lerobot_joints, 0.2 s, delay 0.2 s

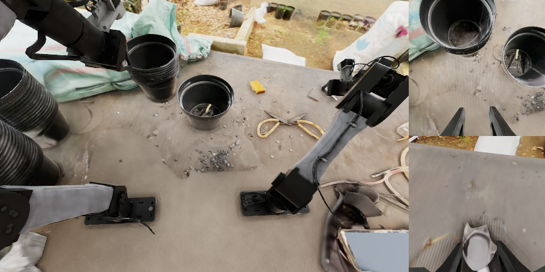R joints -47 152 125 -27 -29 -34, 494 -631 5, 71 -4 -70, -7 -100 -1, 41. L joints -12 73 94 -77 3 3, 282 169 301, 54 -14 -83, -26 -97 0, 30. Camera -85 -7 555, 52 -4 -85, -5 -100 1
{"right_j1.pos": -46.6, "right_j2.pos": 152.1, "right_j3.pos": 125.2, "right_j4.pos": -26.7, "right_j5.pos": -29.3, "right_j6.pos": -33.6, "right_grip.pos": 45, "left_j1.pos": -11.5, "left_j2.pos": 72.9, "left_j3.pos": 93.9, "left_j4.pos": -76.6, "left_j5.pos": 2.8, "left_j6.pos": 3.0, "left_grip.pos": 33}

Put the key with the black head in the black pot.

{"right_j1.pos": -46.0, "right_j2.pos": 147.7, "right_j3.pos": 124.9, "right_j4.pos": -31.1, "right_j5.pos": -28.1, "right_j6.pos": -33.5, "right_grip.pos": 0, "left_j1.pos": -11.5, "left_j2.pos": 72.9, "left_j3.pos": 93.9, "left_j4.pos": -76.6, "left_j5.pos": 2.8, "left_j6.pos": 3.0, "left_grip.pos": 32}
